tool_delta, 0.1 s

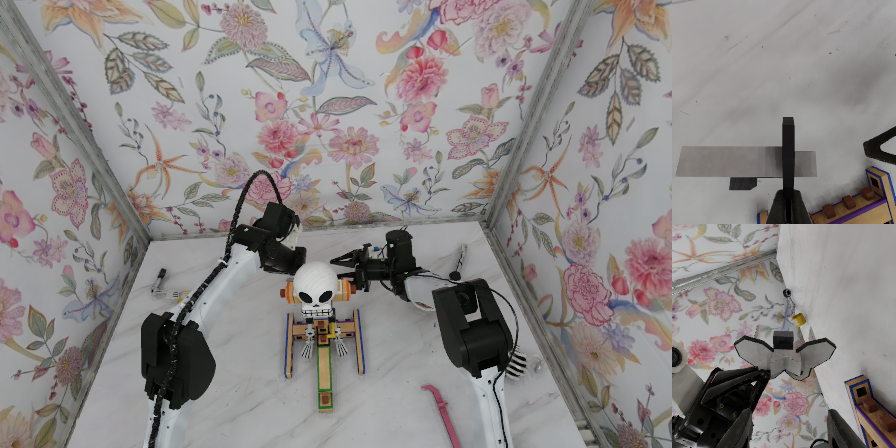R -18 754 561, -97 19 16, 13 93 -34, 46. L -115 730 554, 28 88 39, 95 -20 -23, 6. Camera 866, -2 72 70, 100 2 0

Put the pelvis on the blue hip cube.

R500500500500500500501 L505506510497503500494
